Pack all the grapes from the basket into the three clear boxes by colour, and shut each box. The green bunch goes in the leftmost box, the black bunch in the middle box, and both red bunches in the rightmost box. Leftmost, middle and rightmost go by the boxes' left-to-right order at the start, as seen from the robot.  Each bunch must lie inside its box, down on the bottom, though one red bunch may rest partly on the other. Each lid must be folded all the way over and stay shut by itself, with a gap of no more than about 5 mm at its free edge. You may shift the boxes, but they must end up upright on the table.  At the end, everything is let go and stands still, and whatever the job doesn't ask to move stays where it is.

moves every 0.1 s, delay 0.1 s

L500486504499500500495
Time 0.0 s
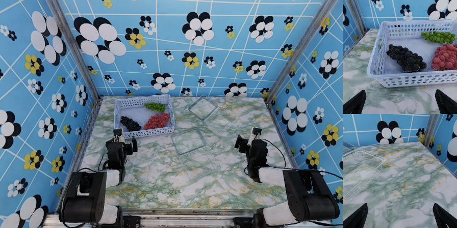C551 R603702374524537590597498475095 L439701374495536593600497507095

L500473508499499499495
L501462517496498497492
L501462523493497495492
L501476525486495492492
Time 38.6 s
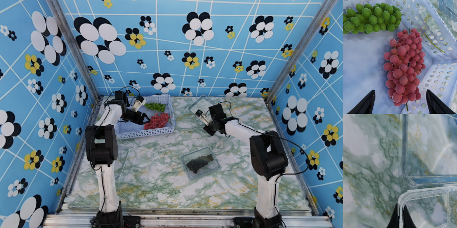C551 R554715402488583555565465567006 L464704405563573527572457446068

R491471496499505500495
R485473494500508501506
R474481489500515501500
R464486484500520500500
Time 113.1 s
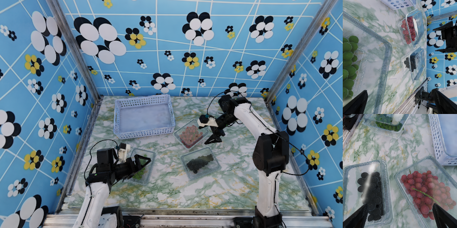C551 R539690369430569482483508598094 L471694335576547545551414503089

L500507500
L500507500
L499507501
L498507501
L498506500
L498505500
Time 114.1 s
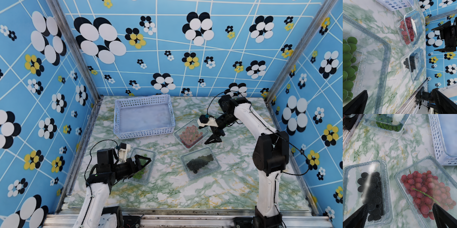C551 R539690369430569482483508598094 L471694336576545546551414500089

L498505499498498502500
L498505499497498501500
L498504499
L498504499
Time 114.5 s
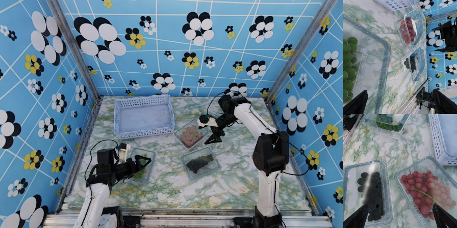C551 R539690369430569482483508598094 L471694336576546546551414500089

L498503499
L499503499
L499502499
L499502499
L499502499
L499502499
L500502499
L500502499
L500502499
L499502500
L499502500
L499502499
L497489498499500501505
L494476496499500501505
L493465494
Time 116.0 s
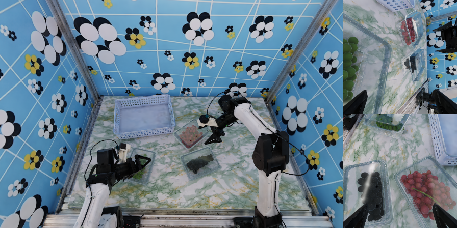C551 R539690369430569482483508598094 L470693335574549546553416505094

L494456493502502498500
L499450496506505496500
L503447499510507495500
L506453500511507495500
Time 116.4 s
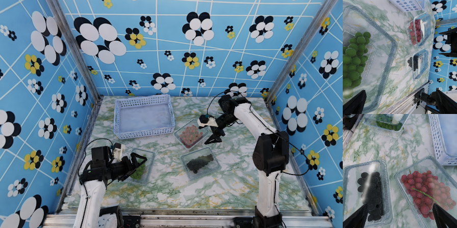C551 R539690369430569482483508598094 L466688333569557544557419515094

L507457501512507494500
L508463503512507493500
L508465505513507493500
L508466507514507493500
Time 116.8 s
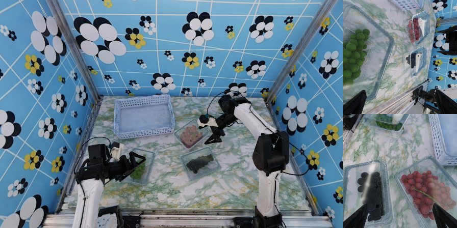C551 R539690369430569482483508598094 L465686331569558543557420517094

L508467508515506493500
L508466510515506493500
L509466510516506493500
L509469509514506493500
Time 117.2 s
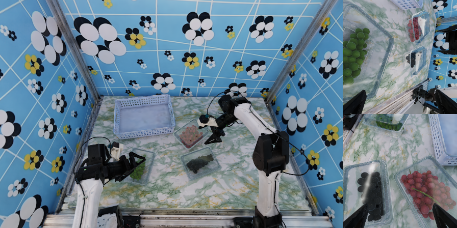C551 R539690369430569482483508598094 L465683332570557543557419514094

L509476506511505493500
L508483502507505494500
L507489500505504495500
L505493499503503496500
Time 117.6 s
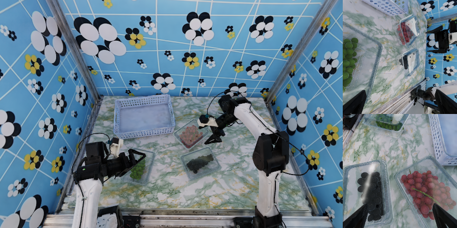C551 R539690369430569482483508598094 L467678333573550546555416505094

L503497499501501497500
hold
hold
L500503499
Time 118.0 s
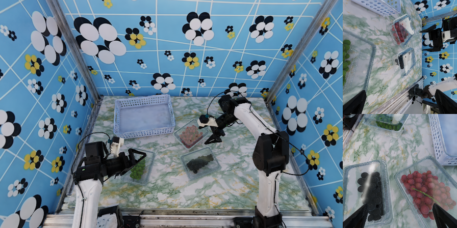C551 R539690369430569482483508598094 L468676333575547546553415502094

L500503499
L500503499
L499503499
L499503499
L500503499
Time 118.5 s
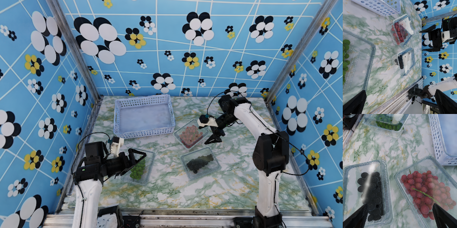C551 R539690369430569482483508598094 L468676333575547546552415502094

L500503499
L500503499
L500502499
hold
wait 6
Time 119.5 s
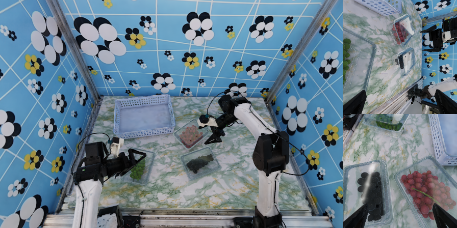C551 R539690369430569482483508598094 L468677333575548546552415503094

hold
hold
hold
hold
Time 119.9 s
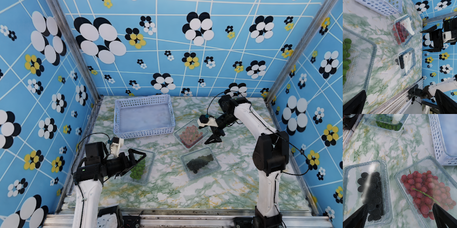C551 R539690369430569482483508598094 L468677333575548546552415504094

hold
hold
hold
hold
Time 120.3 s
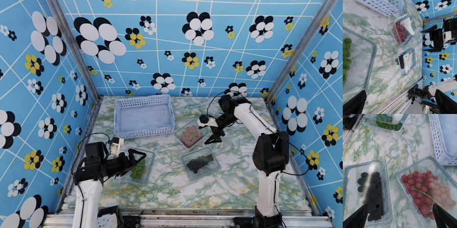C551 R539690369430569482483508598094 L468677333575548546552415504094

done
